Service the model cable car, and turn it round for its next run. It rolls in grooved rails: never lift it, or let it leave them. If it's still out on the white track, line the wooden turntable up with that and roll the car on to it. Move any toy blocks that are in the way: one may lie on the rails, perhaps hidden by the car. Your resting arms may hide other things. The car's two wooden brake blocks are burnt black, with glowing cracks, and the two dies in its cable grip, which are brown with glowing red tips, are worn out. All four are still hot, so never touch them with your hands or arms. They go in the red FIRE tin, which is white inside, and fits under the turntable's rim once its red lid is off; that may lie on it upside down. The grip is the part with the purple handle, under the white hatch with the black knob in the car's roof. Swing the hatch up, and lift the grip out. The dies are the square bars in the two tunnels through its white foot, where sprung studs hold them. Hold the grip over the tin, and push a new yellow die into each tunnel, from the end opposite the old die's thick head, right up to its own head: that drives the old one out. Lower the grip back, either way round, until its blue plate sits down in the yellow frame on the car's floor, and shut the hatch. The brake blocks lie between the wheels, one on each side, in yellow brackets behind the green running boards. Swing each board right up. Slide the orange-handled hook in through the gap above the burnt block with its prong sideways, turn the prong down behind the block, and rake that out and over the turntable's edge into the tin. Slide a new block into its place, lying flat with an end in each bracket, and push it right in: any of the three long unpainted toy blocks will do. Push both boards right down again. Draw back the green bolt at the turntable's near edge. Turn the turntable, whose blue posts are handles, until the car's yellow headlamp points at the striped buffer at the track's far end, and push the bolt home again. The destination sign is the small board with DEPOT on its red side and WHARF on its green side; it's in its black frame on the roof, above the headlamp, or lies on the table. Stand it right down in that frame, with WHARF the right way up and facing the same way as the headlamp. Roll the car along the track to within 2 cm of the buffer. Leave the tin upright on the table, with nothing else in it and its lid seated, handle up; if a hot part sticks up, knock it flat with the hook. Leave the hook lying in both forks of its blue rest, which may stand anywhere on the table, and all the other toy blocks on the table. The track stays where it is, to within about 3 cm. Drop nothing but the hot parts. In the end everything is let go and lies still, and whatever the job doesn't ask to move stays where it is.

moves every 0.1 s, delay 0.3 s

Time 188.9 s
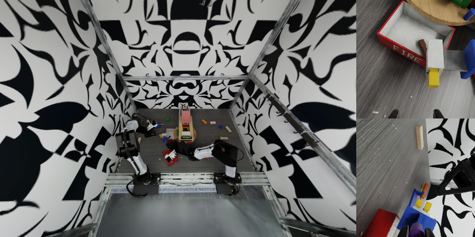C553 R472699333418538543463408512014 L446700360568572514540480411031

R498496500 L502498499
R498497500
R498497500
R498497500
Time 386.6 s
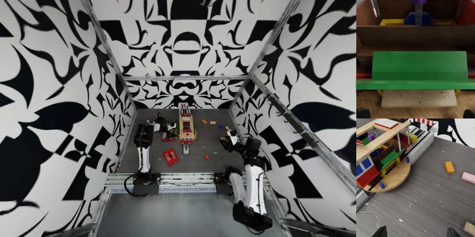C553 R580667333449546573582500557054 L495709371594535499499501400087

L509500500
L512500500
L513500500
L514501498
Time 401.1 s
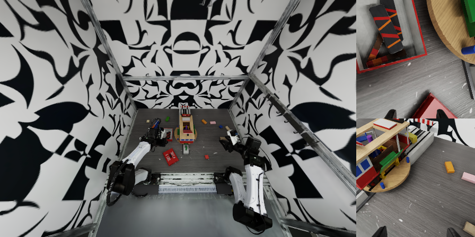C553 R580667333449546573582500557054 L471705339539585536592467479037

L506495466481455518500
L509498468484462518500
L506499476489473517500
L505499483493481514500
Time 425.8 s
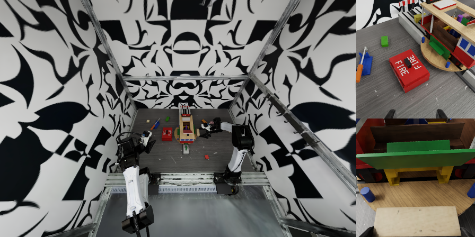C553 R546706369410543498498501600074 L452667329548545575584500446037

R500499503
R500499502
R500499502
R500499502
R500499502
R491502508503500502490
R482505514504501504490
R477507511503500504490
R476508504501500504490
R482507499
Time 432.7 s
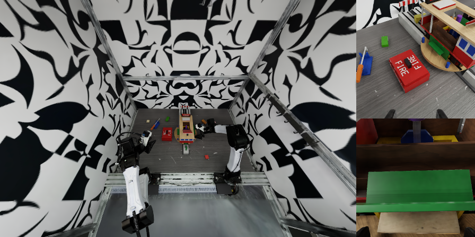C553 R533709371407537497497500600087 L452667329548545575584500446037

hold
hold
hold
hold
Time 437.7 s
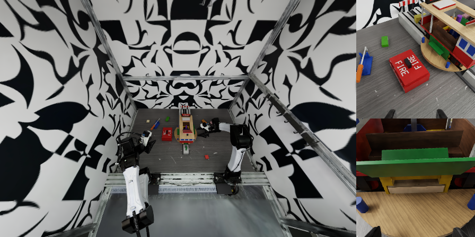C553 R543706371407537497498501600074 L452667329548545575584500446037

R484442504505500500500
R478456503504500500500
R477475500501500500500
R480497496
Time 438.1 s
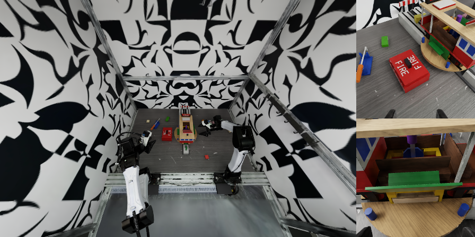C553 R543695372407537498498500600083 L452667329548545575584500446037

R482510494496500499500
R489512495497501498500
R495509497498501498500
R500507500499502498500
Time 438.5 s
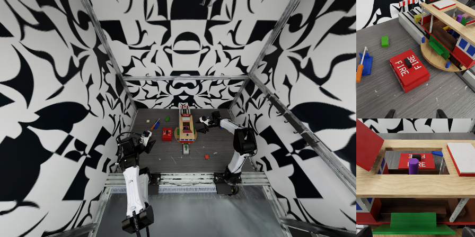C553 R536685372406535497496497600083 L452667329548545575584500446037

R501507500499502498500
R501507500500502497500
R501507499500502497500
R501507499500502497500
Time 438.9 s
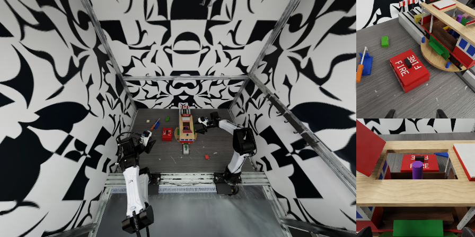C553 R533686371406534496495499600083 L452667329548545575584500446037

R501504500
hold
hold
hold
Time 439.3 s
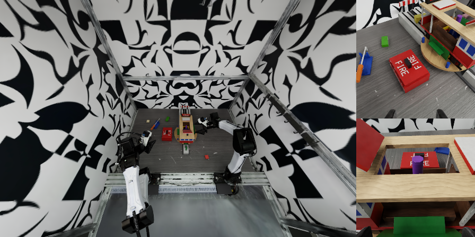C553 R534688370407536497496500600083 L452667329548545575584500446037

hold
hold
hold
hold
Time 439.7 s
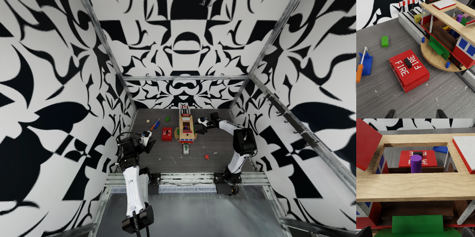C553 R534688371407537498497499600083 L452667329548545575584500446037

R501507501501499501500
R503513503503499501500
R506523504
R509532504501500501500
R509536505
R509538506
R503540505
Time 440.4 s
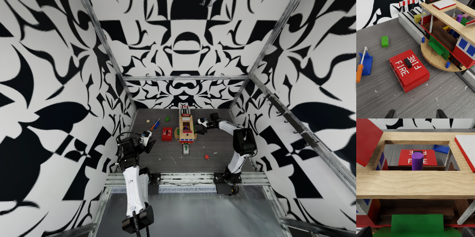C553 R534689370407537498496496600083 L452667329548545575584500446037

R498543503
R491543500498500497500
R486544499497499496500
R480541496496498496500
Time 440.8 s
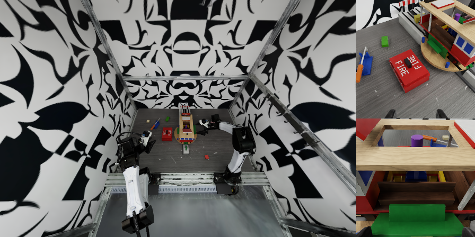C553 R538694372406533500499495600083 L452667329548545575584500446037

R476533495496497497500
R479520496498498499500
R490514500
R495514501497501500500
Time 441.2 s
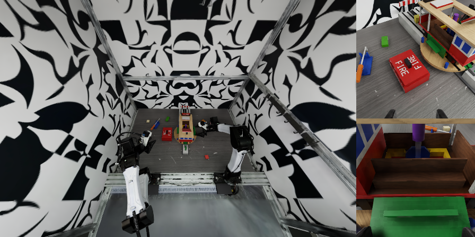C553 R535703372407536499498497600083 L452667329548545575584500446037

R496513500497500499500
R497513500497500499500
R498513500497500499500
R499513500496500499500
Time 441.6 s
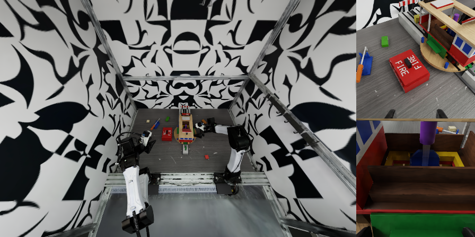C553 R531704371407536499497496600083 L452667329548545575584500446037

R499512500497500500500
R499512500497500500500
R499511500497500500500
R499509499
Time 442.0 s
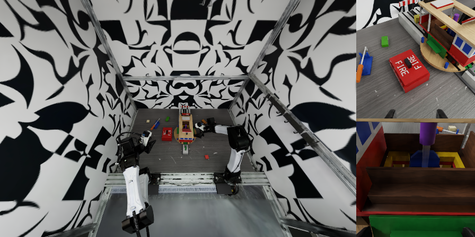C553 R530704371407536499497496600083 L452667329548545575584500446037

R500504499
hold
hold
hold
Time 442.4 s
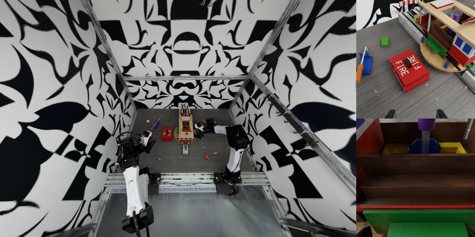C553 R530707371407536498497499600083 L452667329548545575584500446037

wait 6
R499499504500501500500
R497499508
R498499508
R498500507
R498499507
R498497507
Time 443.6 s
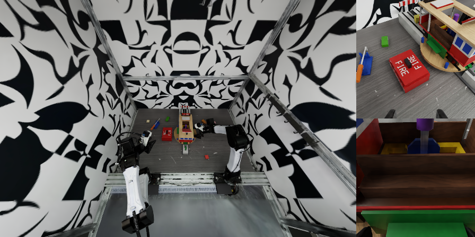C553 R530708371407536498498499600083 L452667329548545575584500446037

R498497507
R498497507
R498497505
R499499503
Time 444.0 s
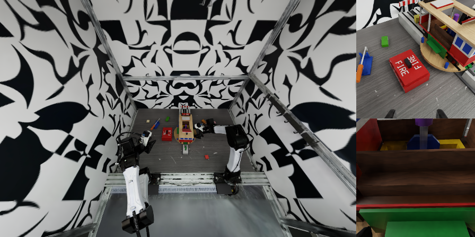C553 R530708371407536498498500600083 L452667329548545575584500446037

hold
hold
hold
hold
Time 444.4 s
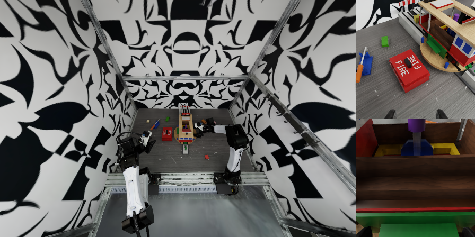C553 R530707373407536498498499600083 L452667329548545575584500446037

R509499498499501499500
R518498496498500499500
R522496498498501499500
R523492501499502500500
R524490511499504501500
R524488518499505502500
R532486533500508503468
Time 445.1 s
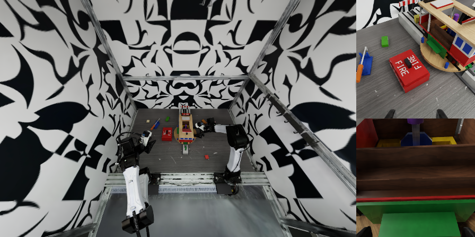C553 R533708373407538499499501600083 L452667329548545575584500446037

R541489542499510504468
R547494545497511506483
R549496544495510508500
R541500547494508508500
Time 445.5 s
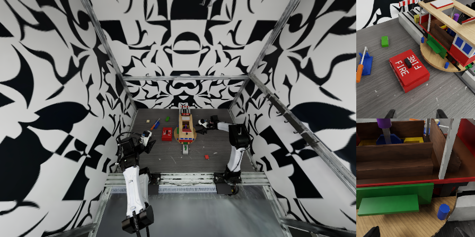C553 R541704382408538507506498600060 L452667329548545575584500446037

R532503552493507507500
R498502548493503503500
R470499540492499500500
R445491527493497497500
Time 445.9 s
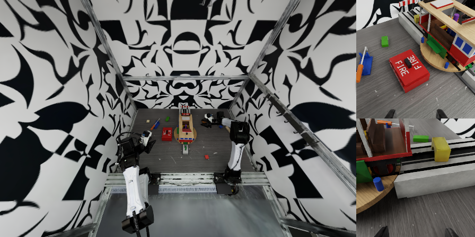C553 R557705401408534519520498598051 L452667329548545575584500446037

R433487520494497493500
R438486510495499493500
R449488508496501493500
R467493505496502494500
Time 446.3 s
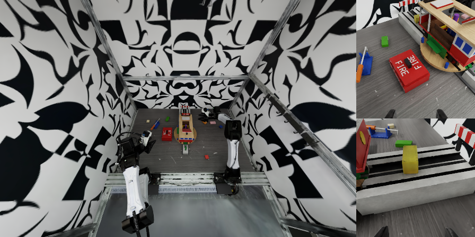C553 R547703416408535517518499598051 L452667329548545575584500446037

R479497505497502495500
R494502504496503496500
R502505502496503497500
R506506501496503498500
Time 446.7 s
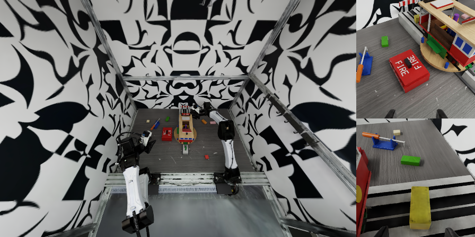C553 R526696418409540513513497599051 L452667329548545575584500446037

R506505501497502499500
R506504501
R505504501
R504504501
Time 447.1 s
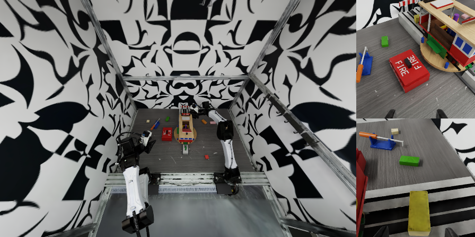C553 R525696419410542513514498599051 L452667329548545575584500446037

R503503501
R503502501
R503501501
R502500501
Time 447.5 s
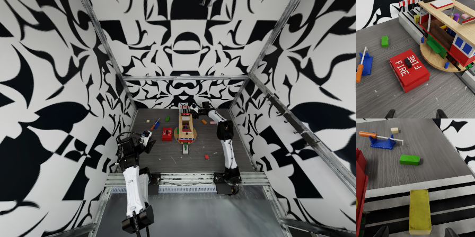C553 R525697418410542513514500599051 L452667329548545575584500446037

hold
hold
hold
hold
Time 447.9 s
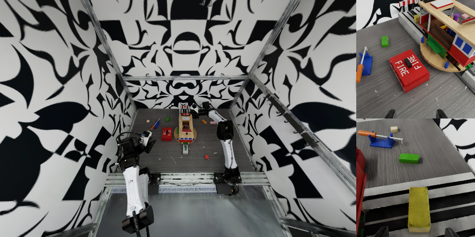C553 R526698419411543513515500599051 L452667329548545575584500446037

R491514504501501500500
R482529508
R481532508
R481531504
R484517502
R487505502504500501500
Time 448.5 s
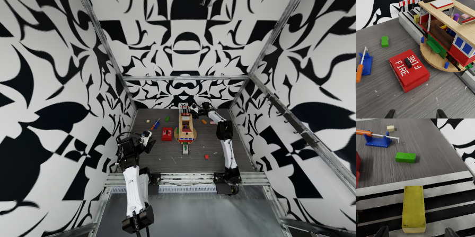C553 R525701420411543515516500599051 L452667329548545575584500446037

R490501502504500501500
R492504501
R493505499
R493506498
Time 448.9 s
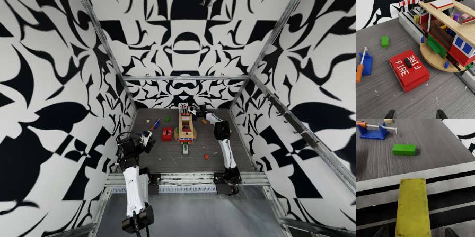C553 R521709421411543515517501599051 L452667329548545575584500446037

R493507497
R493507497
R494507497
R494507496
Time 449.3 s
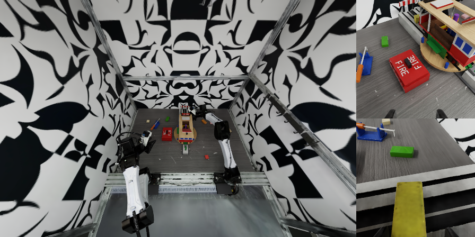C553 R521708422411543516517500598051 L452667329548545575584500446037

R494506496
R495505497
R497502499
hold
